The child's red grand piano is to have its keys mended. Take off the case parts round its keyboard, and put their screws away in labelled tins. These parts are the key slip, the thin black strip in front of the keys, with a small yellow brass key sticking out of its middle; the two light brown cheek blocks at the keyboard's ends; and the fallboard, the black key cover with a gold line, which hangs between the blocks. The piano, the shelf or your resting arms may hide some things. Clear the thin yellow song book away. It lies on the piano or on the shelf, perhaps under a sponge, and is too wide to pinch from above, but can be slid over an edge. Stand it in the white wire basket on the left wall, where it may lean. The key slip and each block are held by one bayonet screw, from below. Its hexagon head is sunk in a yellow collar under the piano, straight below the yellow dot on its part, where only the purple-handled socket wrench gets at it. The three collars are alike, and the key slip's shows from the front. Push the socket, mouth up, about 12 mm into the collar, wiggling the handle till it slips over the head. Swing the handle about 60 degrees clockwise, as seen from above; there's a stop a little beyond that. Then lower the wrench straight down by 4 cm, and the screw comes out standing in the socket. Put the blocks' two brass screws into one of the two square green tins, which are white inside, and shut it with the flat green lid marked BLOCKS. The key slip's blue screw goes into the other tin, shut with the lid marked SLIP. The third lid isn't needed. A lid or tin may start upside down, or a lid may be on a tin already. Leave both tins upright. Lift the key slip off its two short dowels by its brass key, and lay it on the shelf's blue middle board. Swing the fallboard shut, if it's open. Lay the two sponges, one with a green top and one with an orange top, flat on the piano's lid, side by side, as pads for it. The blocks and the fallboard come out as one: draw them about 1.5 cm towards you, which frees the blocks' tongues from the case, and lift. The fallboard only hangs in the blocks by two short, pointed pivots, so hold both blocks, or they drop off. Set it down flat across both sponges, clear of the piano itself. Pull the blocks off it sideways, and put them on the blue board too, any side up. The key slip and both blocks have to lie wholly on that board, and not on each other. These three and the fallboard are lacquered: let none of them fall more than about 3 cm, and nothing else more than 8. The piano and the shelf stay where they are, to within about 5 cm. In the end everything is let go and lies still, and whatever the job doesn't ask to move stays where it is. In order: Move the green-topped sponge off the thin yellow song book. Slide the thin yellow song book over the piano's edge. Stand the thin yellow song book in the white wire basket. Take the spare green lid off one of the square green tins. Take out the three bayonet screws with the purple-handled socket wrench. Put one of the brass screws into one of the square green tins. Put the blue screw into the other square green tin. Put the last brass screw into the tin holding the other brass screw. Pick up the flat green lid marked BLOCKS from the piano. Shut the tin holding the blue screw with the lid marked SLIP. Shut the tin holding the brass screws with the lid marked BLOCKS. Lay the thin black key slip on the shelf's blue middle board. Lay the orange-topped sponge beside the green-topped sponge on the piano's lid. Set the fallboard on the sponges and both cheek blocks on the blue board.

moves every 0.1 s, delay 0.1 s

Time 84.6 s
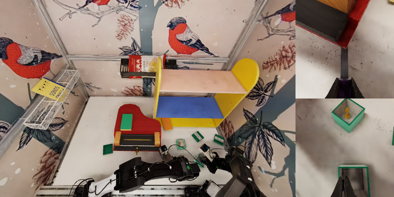C548 R587704309455581537571508570006 L530704308475581553590500543018

R512515512506500494495 L499488499500500500490
R511509512506500495495 L500490500
R508504509505500496495 L500491500
R506500507503500497514 L499494500
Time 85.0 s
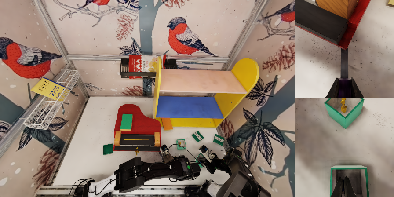C548 R589708311457581539571504570006 L530702308475581553590500543018

R504499504502500498510 L499496500
R503499503502500499507 L499496500
R502499503 L500496500
R502499503 L500496500
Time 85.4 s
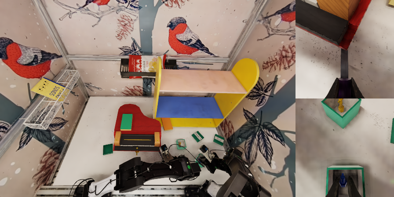C548 R590709311458581541571502570016 L529702308474581552590501543018

R501499502 L500496500
L500496500
L500496500
L500497500
R500485501 L500497500
R499472501 L500497500
R500463501 L500497500
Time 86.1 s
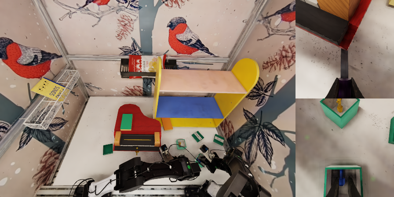C548 R590708312459581541571501570015 L529702308474581552590501543018

R499462500
R496476497
R494487495497500503500
R495494496498500502500
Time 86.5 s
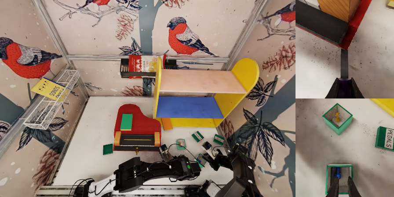C548 R592698313460581543571498570015 L529701308475581552590500543018

R497495498
R499495500
R500495500
R500495501
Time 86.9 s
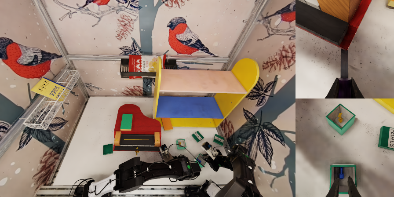C548 R591698312459581541571500570015 L529701308475581552590500543018

R500496501
R500498501
hold
hold
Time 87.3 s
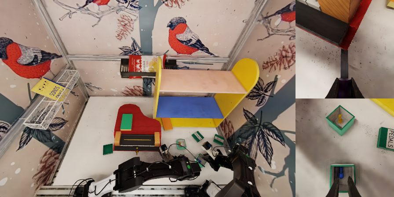C548 R591697312459581542571500570015 L529700308475581552590500543018

L500502500
L500502500
hold
L500502500
L500502500
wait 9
L499496503503503501490
L498492506506506501490
L498491505507508500490
L501489504506508498490
L502487504504509496490
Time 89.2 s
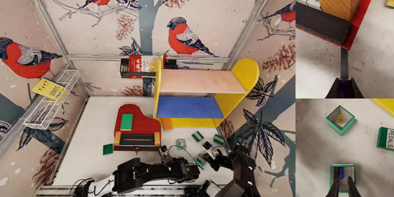C548 R591697312459581542572500570015 L528702308475579556592502539018

L501487503504510496490
L499488502504514496490
L498488501504516496490
L495488501504519497490
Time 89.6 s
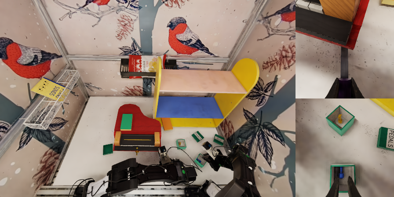C548 R591697312459581542572500570015 L525701307482579559596502528018

L494488502504520497490
L491491504502523497490
L489492506501524496490
L488492508501526496490
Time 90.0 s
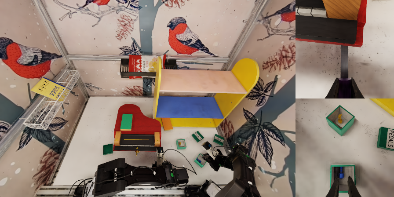C548 R591697312459581542572500570015 L521701306493579561599501510018

L488491509501527496490
L489491511502526497490
L491491512503526497490
L493491513503524497490
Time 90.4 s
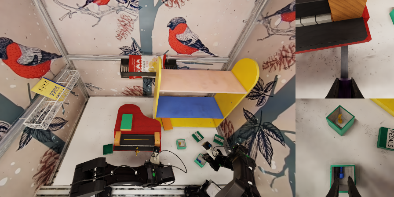C548 R591697312459581542572500570015 L514700306513579559598501478018

L495490514503522496490
L498489514503520496490
L499490513503517496490
L502490513503515495490
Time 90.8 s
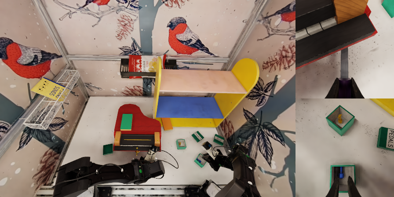C548 R591697312459581542572500570015 L508700308524580555590503456018

L504490512503512494490
L506489511503510493490
L507489511503509493490
L505497505499505495490
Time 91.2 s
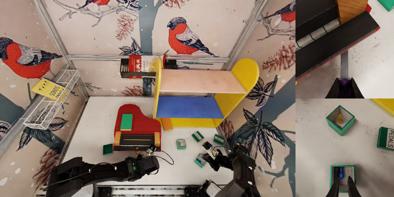C548 R591697312459581542572500570015 L506700310530580552583505445018

L502504500495502497490
L503504499495500497490
L504503499496500497490
L504502499497500497490
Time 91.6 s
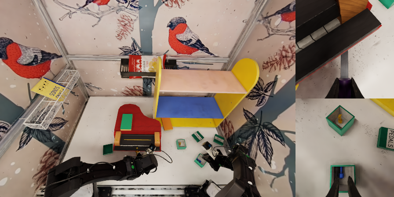C548 R591697312459581542572500570015 L505700310531581550582504443018

L504502500497500497490
L504502500497500497490
L504502500497500497490
L504502500498500497490
L504501500498500497490
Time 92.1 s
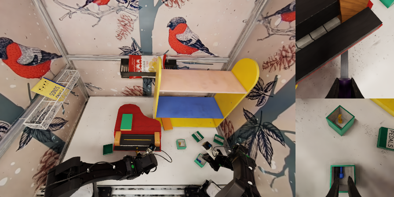C548 R591697312459581542572500570015 L505701310531582548582503442018

L504501500
L504500500
L504498500
L505497501
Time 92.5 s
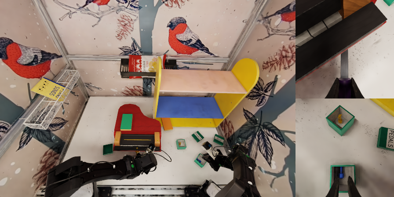C548 R591697312459581542572500570015 L505702310531583547582501443018

L505497501
L505496501
L505497501
L504497501
L503498500
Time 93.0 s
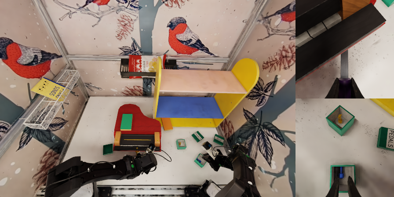C548 R591697312459581542572500570015 L505701310532582547582501443018

L502498500
hold
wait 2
L503502499502497500490
L505505498502494500490
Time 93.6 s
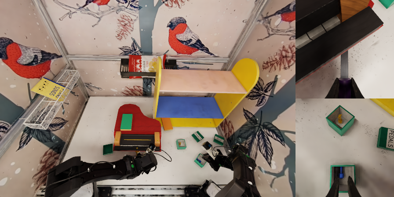C548 R591697312459581542572500570015 L506701310533582547582500443018

L504510498502494501490
L502512499502494501490
R484493498501494504513 L508505502503491499490
R469485497503489507513 L513500502504488497490
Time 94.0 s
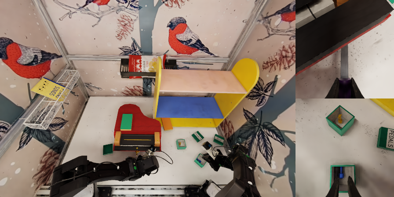C548 R591697312459581542572500570015 L506705309530583548584501446018

R450476491504482511508 L516504501504487497490
R439469486505478512500 L517507502504487496490
R431467480504476514500 L497505494503490498490
R427467477503475516500 L478502484503494500490
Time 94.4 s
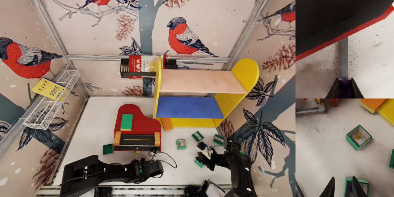C548 R579692311447577537559502580028 L510709308526582551589500454018

R426475477502475517500 L467495473502503502490
R427481480503475518500 L463491466500510504490
R427487481502476518500 L466484467501517504490
R427492481501477518500 L467483468500522505490
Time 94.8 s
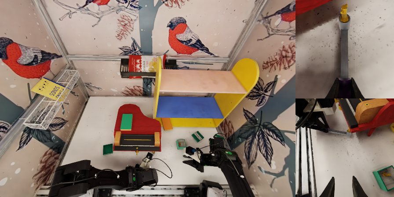C548 R551682303426565516523503597028 L502709299529582550587499451018

R429498487501479515500 L467484467500527506490
R431502494502482513500 L468485466500529507490
R438504504504491510500 L473485467501529505490
R443505510506498509500 L476485469502529504490
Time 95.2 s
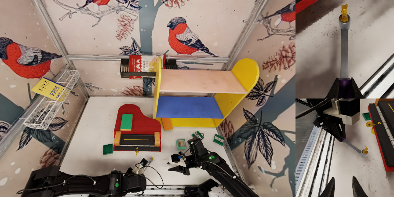C548 R529683294417555490492506599028 L495701289542581542573497432018

R463500516508504507500 L482493480502521505490
R479494520509507506500 L487501488501513506490
R491493520507508505500 L491507494501507507490
R495497514506506503500 L492508496500505506490
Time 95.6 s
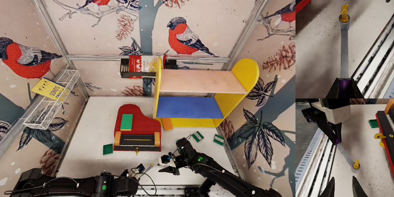C548 R518685294415552487488505599028 L491696284550580534560497420018

R497499511505505502500 L493506497500503505490
R498501509505504501500 L494505497500503504490
R499500508505503501500 L495504498501502503490
R499499505504501501500 L497502499
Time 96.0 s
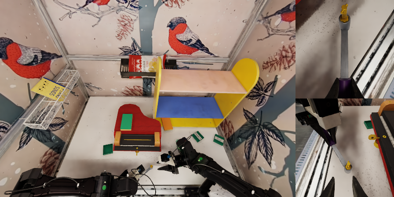C548 R518685296414551491492503600028 L490698283548581533557499418018

R499498503503501501500
hold
hold
hold
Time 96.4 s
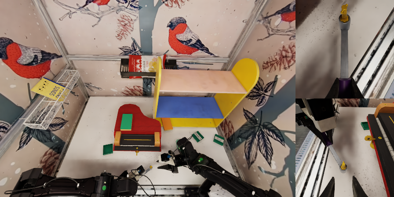C548 R517684297414550494494500600028 L489698283547582533556501417018

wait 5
R492507498
R484513497
R478517497
R477514501
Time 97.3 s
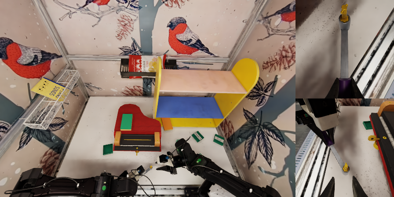C548 R515687295415551492492502600028 L489698283547582533556501417018

R476508506502503503500
R476505507503503503500
R482501507503503503500
R489497507503502503500
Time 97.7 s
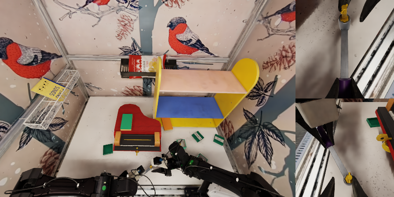C548 R510692294415552491492503600028 L489698283547582533556501417018

R494495506502502503500
R496497504
R497499503
R498500502
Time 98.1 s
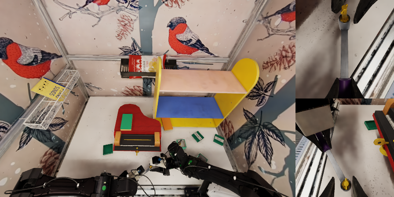C548 R507692296414551493493501600028 L489698283547582533556501417018

R499500502
hold
hold
hold
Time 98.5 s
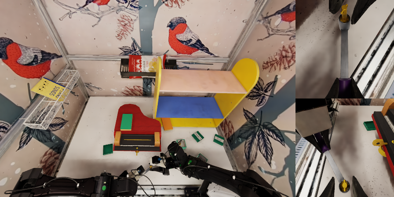C548 R507692296414550494494501600028 L489698283547582533556501417018

R500500500501500500472
R500500500501500500472
R500500500500500500489
R500500499500500500495
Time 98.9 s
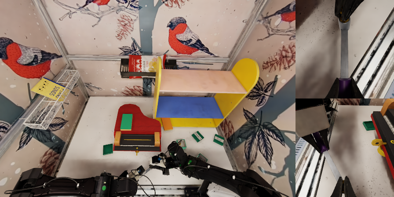C548 R507692297414550495494500600006 L489698283547582533556501417018

R500500499500500500495
R500500499500500500495
R500486499
R500472499
R500469499
R499470499
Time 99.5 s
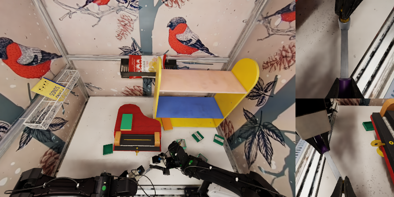C548 R507688296414550496494499600006 L490698283548581533556500417018

R500484499
R501494498497499498495
R500494499
R499492500
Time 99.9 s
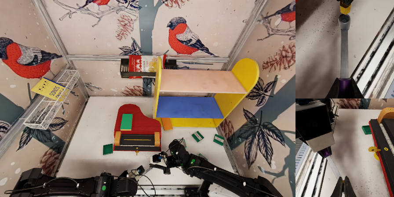C548 R507685296414551495494500600006 L490698283548581533556500417018

R498491501
R497490501
R497491501
R499494500
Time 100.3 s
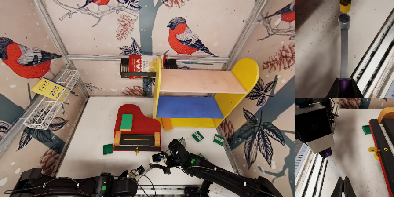C548 R507684296414551495494500600006 L490698283548581533556501417018

R500497499
hold
hold
hold
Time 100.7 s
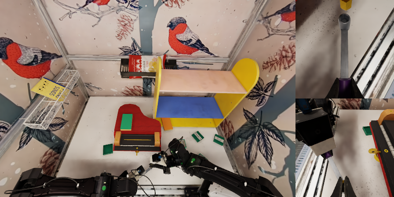C548 R507683296414551494493501600006 L489698283547582533556501417018

hold
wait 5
R515502501 L504505514500499499490
R530505501499501499495 L507509528500498497490
R544511512496512496495 L508518539501499497490
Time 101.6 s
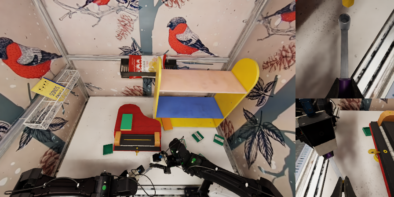C548 R508681297413549495494500600006 L490698285547582534558501419018

R551522516492521491495 L507525540502503497490
R549531519488529488495 L506532524501507498490
R546533522486533487495 L509532511501509497490
R544534526485536486495 L509528498501509496490
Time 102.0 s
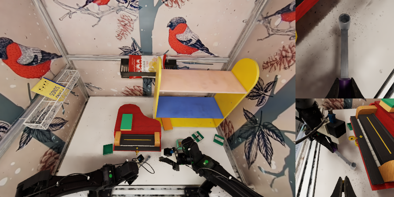C548 R520680303414550510512500599006 L488705298543582537564501423018

R545534530485539486495 L507524493501508497490
R545529533486540487495 L506513494501506496490
R546523535488541488495 L506506496501505496490
R547525536487542488495 L505502497500504497490
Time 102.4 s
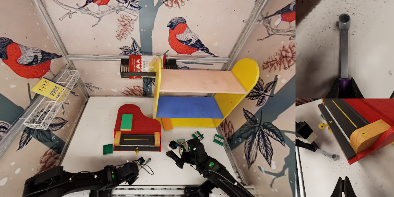C548 R533685313428560535549508587006 L489714297545582535559501420018

R548525536487542488495 L502504496500504498490
R548522537489543488495 L500505496500503499490
R548519537490543488495 L500505495500503499490
R549517537492543489495 L499505496
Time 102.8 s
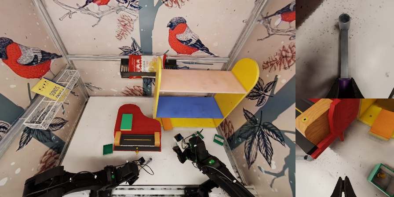C548 R546690323452571551579510561006 L490713297547581534558501419018

R551514538493544489495 L500503497
R549510537495543490495
R547507536496542490495
R535503525499531492495
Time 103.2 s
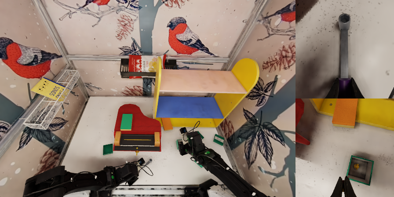C548 R558695333480580556596506526006 L490714297548581534557500418018

R525502515500521494495
R517502506501512496495
R513502504500508496495
R511503503500506496495
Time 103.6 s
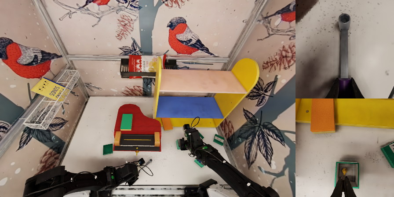C548 R563695337492581558600503509006 L490714297548581534557500418018

R509503503500505496495
R508503501500504497495
R505502501500502498495
R503501500
